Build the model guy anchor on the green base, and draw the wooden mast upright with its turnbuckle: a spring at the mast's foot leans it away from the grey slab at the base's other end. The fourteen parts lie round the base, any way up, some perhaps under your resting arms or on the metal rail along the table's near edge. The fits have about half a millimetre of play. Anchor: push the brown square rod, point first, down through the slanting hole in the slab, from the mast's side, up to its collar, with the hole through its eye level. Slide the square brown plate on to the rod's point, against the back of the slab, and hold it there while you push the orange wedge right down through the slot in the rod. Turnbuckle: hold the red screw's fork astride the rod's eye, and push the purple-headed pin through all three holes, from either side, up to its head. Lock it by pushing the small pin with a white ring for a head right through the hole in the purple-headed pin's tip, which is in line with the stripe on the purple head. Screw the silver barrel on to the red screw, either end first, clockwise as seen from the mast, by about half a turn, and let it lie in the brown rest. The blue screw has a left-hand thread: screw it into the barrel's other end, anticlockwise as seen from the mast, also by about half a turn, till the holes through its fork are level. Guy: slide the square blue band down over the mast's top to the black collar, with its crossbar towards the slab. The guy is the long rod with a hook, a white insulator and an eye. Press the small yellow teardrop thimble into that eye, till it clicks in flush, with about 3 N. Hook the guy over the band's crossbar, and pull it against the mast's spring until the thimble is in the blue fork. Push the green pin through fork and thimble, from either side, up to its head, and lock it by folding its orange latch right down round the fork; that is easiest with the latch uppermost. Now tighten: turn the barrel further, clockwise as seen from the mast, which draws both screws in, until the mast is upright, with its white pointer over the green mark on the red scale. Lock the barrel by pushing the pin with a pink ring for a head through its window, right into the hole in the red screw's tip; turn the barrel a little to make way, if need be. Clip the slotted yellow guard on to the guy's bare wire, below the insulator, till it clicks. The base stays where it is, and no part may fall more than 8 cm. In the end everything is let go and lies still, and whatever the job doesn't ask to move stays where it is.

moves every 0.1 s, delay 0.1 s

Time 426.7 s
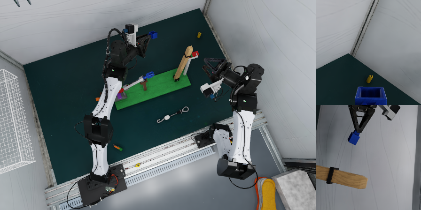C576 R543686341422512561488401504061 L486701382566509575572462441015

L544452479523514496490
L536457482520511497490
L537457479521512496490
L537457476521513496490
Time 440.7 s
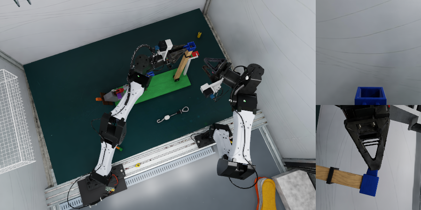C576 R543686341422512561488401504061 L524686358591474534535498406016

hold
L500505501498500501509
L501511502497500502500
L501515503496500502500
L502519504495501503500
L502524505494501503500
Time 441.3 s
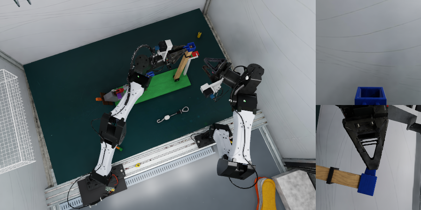C576 R543686341422512561488401504061 L524687358591475534534498406016

L503528506493501504500
L502531506493500503500
L502534505494500503500
L502537505494500503500
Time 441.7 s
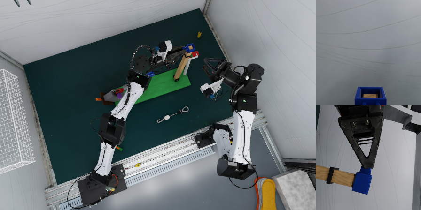C576 R543686341422512561488401504061 L523689358591476533534497406016

L501536505494500503500
L501535505494500503500
L501534505494500503500
L502532505494500502500
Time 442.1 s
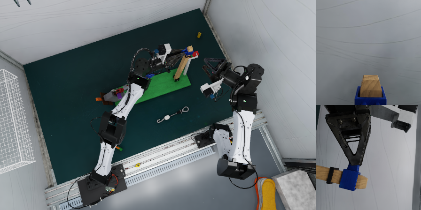C576 R543686341422512561488401504061 L523694357591477534534497406016

L502527505495500502500
L502527505495500502500
L502529505495500502500
L502531504495500502500
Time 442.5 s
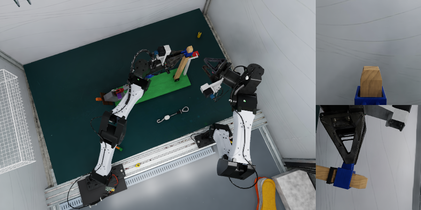C576 R543686341422512561488401504061 L523696357591477534534496406016

L502530504495501502500
L502527505495501502500
L503527505494501503500
L503527506494501503500
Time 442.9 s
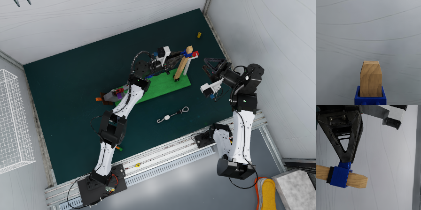C576 R543686341422512561488401504061 L522697357591476534535497406016

L503527506494501503500
L503526506494501503500
L503527506494501503500
L503527506494501503500
L503527506494501503500
L503527506494501503500
L503527506494501503500
L503526505494501503500
L503525505494501503500
L503525505494501503500
L503525505494501503500
L502525505494501503500
L503525505494501503500
L502525505494501502500
L502524505495501502500
L502524505494501503500
L502524505494501503500
L503524505494501503500
L502524505494501503500
L502524505494501503500
L502524505494501503500
L502524505494501503500
R488509496496500498482 L502520504495501502490
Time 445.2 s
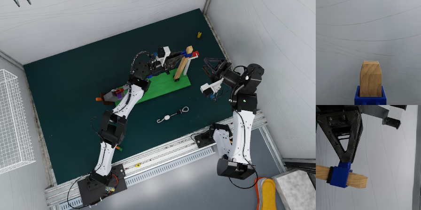C576 R543686341422512561488401504061 L522697357591475534535497406016

R476518493493500496482 L502516503496500502490
R467526491489501494490 L501511503497500502490
R479522496491503494500 L501511503496500502490
R484524497489505493500 L501507502497500501490
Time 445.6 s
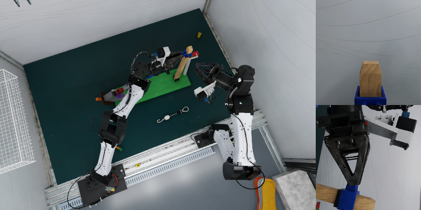C576 R534690337419518556484402508043 L522697357591475534535498406015

R483527495488505492500 L501504501498500501490
R474531488486502492500 L500500500499500500490
R483524491489503494500
R486525491489504493500 L500500500499500500537
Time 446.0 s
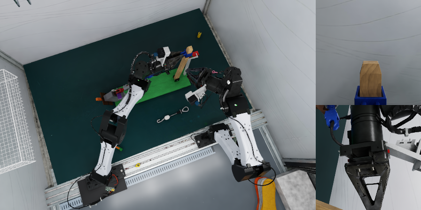C576 R526697333420529552477404518043 L522697357591475534535498406015

R484526488488503492500 L500500500499500500537
R477529481487500491500 L500498501500500500525
R485523488489501493500 L499491500
R487524488489502492500 L495482497504499498500
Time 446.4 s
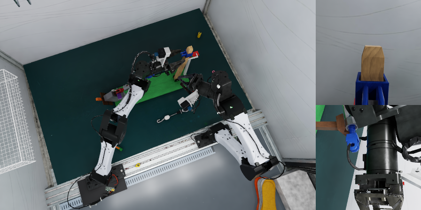C576 R519704327421540547469408526043 L523702357592479534533495406051

R485525484488501491500 L491476495505499498500
R478528477486499490500 L487473494505498497500
R485521485489501493500 L489470493505498497500
R487518485490502493500 L488461490507499496500
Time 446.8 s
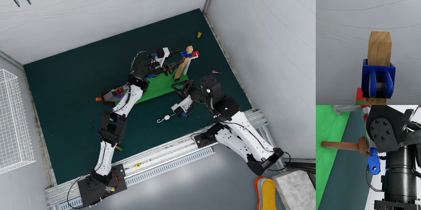C576 R512711320423551538461415535043 L521706358592481535534492406051

R485517482490502492500 L487450486509499496500
R479519473489499491500 L485444484510499495500
R486512482492501493500 L487442484511499495500
R487509483492502494500 L486440485512499495500
